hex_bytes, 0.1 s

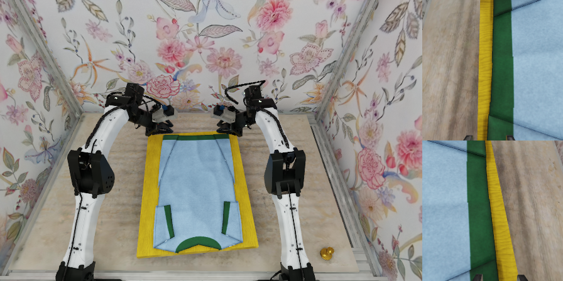R 37 739 681, -75 63 20, 8 -22 97, 24. L -158 732 672, 73 66 18, 7 20 -98, 23. Camera 877, 0 77 64, 100 0 0

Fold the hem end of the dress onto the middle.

800807801800800800C128057FE7FB800800800C12
